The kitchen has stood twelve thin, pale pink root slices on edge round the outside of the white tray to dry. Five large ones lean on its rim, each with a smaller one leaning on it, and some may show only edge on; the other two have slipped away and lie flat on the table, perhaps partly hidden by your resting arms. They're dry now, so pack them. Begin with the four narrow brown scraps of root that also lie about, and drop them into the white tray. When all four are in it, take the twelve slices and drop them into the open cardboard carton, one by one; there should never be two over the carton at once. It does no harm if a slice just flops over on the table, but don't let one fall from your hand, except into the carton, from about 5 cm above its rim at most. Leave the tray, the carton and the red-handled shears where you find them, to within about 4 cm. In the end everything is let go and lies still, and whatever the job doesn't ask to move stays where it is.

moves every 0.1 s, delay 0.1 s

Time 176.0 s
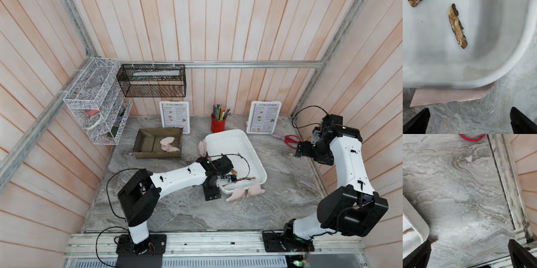C551 R618674355508597524594501465094 L511705334508598519517518403093

L502491499502499495500
L502494500501500497500
L502498500
hold
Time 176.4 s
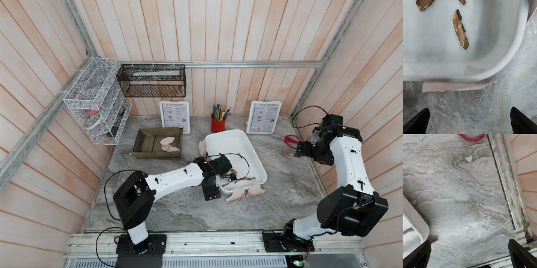C551 R618674355508597524594501465094 L511702334511597521519518404093

hold
hold
L502509506501499500500
L503517511501498499500
L504524512
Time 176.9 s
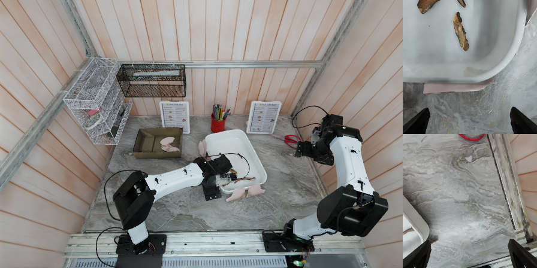C551 R618674355508597524594501465094 L512702334513597521519519404093

L503532511499497501500
L503531506499498502500
L503527502499500502500
L502519500
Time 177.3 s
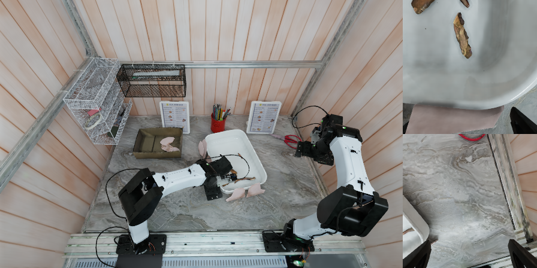C551 R618674355508597524594501465094 L514709337513597522521519404093

L501512500
L500510500
L498509499
L498510499498500503500
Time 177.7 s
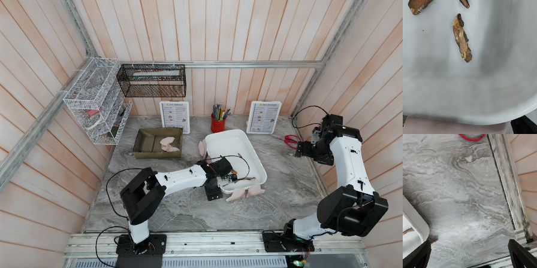C551 R618674355508597524594501465094 L515711337514596522521519404093

L497510499498500503500
L497509499498500503500
L498504499
L500503500500500500500
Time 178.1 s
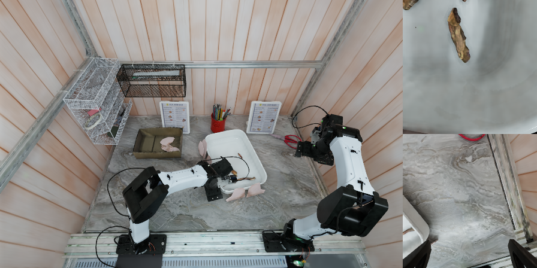C551 R618674355508597524594501465094 L514713337512597521520518404093

L501506501
L500510500
L499513499
L499510499
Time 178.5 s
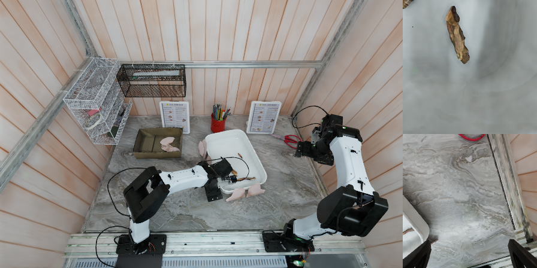C551 R618674355508597524594501465094 L514715337512597521520518404093

L501505500
L502501502
L501500502
hold
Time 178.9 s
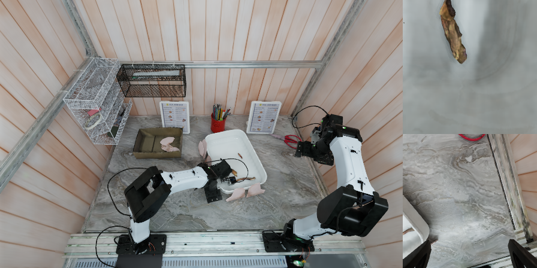C551 R618674355508597524594501465094 L514716337512597521520518404093

hold
hold
L501500500500500501476
L501500500500500501476
L500500500500500501486
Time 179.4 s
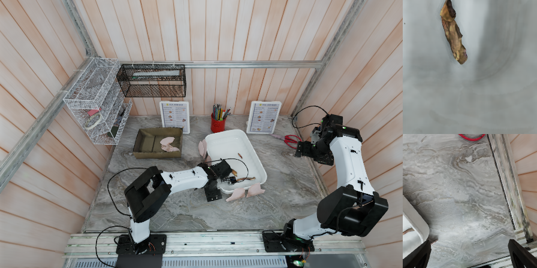C551 R618674355508597524594501465094 L514716337512597521520518404084

L499500501500500501486
L500500501500500501486
hold
hold
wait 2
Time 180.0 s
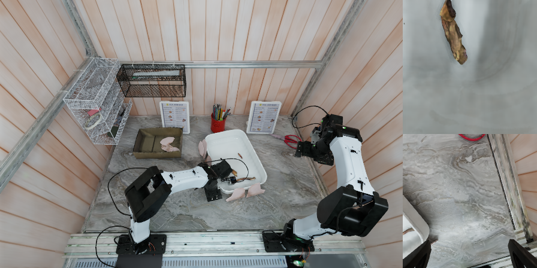C551 R618674355508597524594501465094 L514716337511597521520518404084

hold
L493487497499500501490
L486474493498500503490
L481466498497500501490
L479459505498500497490
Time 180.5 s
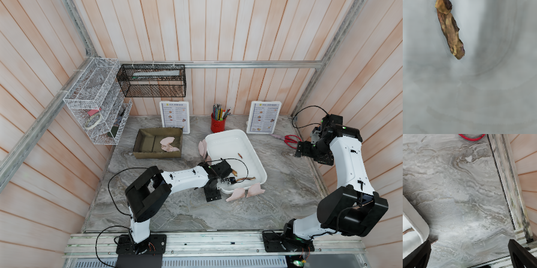C551 R618674355508597524594501465094 L512716335508598518520516403084

L469459522499500494490
L461463534500500494490
L453467541500501495490
L451469543500503496490
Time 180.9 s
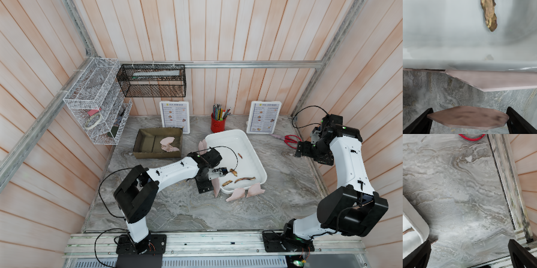C551 R618674355508597524594501465094 L501708344509598517525514404084

L451469543500504496490
L452469543500505496490
L452471542500506496490
L452475540498506497490
